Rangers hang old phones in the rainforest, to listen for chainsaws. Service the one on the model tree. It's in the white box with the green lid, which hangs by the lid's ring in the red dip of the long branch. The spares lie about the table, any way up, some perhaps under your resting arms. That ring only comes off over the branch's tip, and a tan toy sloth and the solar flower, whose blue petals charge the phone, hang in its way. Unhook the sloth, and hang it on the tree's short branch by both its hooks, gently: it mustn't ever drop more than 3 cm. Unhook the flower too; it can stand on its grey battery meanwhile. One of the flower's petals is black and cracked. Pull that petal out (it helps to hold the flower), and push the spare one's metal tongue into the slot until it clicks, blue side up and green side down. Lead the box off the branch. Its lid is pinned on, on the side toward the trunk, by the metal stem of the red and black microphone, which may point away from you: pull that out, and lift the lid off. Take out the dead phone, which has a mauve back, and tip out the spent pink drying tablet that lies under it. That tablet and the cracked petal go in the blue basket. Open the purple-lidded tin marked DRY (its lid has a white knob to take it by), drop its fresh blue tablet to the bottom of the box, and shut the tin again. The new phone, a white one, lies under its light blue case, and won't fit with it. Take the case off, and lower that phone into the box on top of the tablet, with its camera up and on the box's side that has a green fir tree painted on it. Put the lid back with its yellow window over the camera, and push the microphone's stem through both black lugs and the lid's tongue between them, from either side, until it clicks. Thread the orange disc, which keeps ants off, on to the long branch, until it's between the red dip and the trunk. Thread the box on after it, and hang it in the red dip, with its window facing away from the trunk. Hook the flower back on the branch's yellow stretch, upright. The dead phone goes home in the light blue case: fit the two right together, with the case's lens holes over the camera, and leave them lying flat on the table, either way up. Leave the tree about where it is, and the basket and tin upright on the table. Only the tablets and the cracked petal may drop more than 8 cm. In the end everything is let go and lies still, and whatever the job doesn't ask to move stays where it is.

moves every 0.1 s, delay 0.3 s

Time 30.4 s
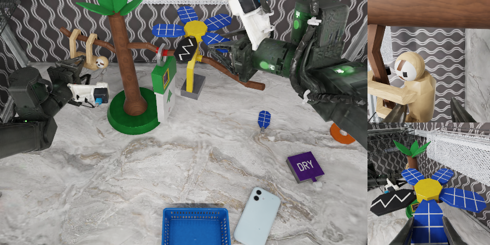C555 R514588361425527560563501578036 L435630384534515593497599486056

R497471486505499502490 L511447471503496486500
R496470485506499502490 L513456477502496486500
R492471475506498503490 L517462477499495483500
R489472466506498503490 L518466476496493481500
R490472464506497504490 L513469479497493484500
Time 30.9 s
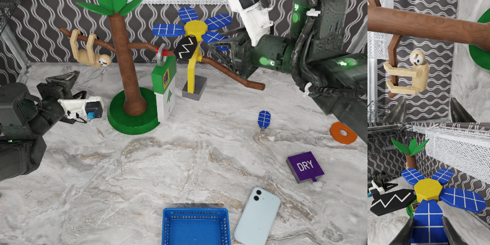C555 R514587361426530561564503577036 L436626369535518592508597478056

R486477456505495504490 L513464478498492483500
R481485451503494505490 L513464477497492481500
R481490455502494505490 L510470479497492483500
R479498455500493505490 L513467477496492482500
R486498465503497505490 L512467476495491481500
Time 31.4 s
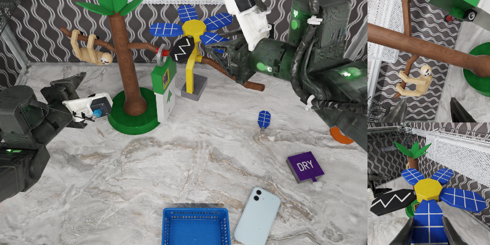C555 R512584356430529565567498574036 L445618360536518591528591471056

R494489475506500505490 L510470479496492483500
R497478481510502506490 L511466477497492482500
R496467484512501508490 L511465476496491481500
R497464487513501509490 L509465480498491483500
R500463491513501509490 L511459478499491481500
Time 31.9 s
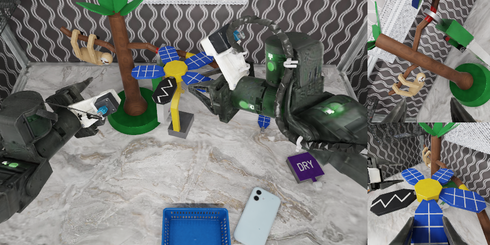C555 R504596341426537557562505578036 L453612350536521591548580463056

R502463495512501508490 L511454479499490479500
R503462497512500508490 L508454482500491481500
R502462497512500508490 L510450480500491480500
R502462496512499508490 L510451478499489479500
R502462496512499508490 L507455481500490481500
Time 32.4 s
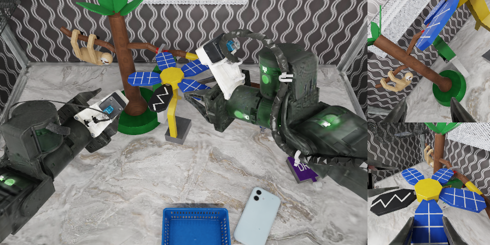C555 R503597338427537558563504577036 L462608340536526590563564456056

R501465497511499508490 L508454478499490479500
R500472498509499507490 L507454477498489478500
R499484500506499504490 L504455481500489480500
R498496502502499502490 L507453479500489478500
R498503501 L504454479499488478500
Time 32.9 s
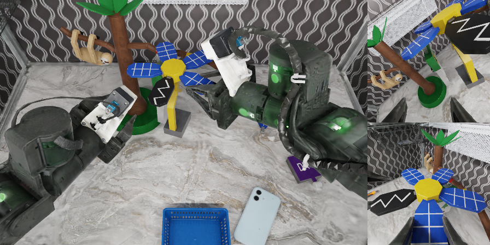C555 R503590337426529560563501577036 L470601331537528589576545454056

R498505501 L502455482499489479500
R499504501 L502457483499490480500
R499503502 L499462487499489482500
R499503502 L499466489500490484500
R499503501 L499468491501491486500
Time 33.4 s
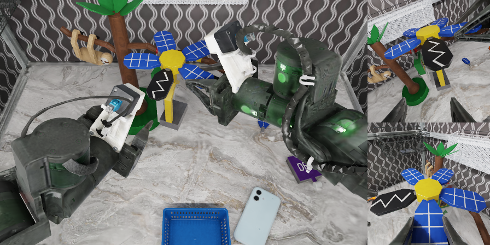C555 R503587337424524561562500578036 L479593321538528588586525455056

R499503502 L496471495502492488500
R499503502 L495471496502492489500
R500503502 L495470496503493490500
L496470496503494490500
L496470496503494490500
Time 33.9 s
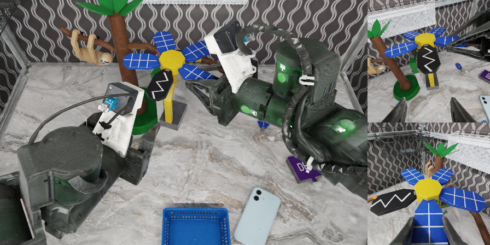C555 R503587337424525560562501578036 L482589316536529588591512459056

L497470496503495490500
L496471497504495491500
L494473500504495493500
L492475501505495494500
L492475502505496495500
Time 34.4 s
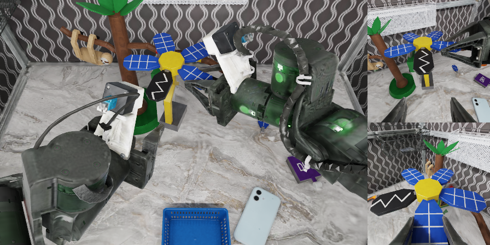C555 R503588337424525560562501578036 L484587314536530589592505461056

L493475501505497495500
L493475501505497495500
L494477501505497495500
L495484501504498497500
L497490500503499498500
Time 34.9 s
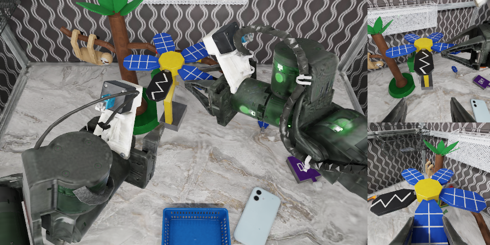C555 R503588337424525560562501578036 L483586313535529589593503463056

L499492500
L500494500
L501496500
L501498500
hold
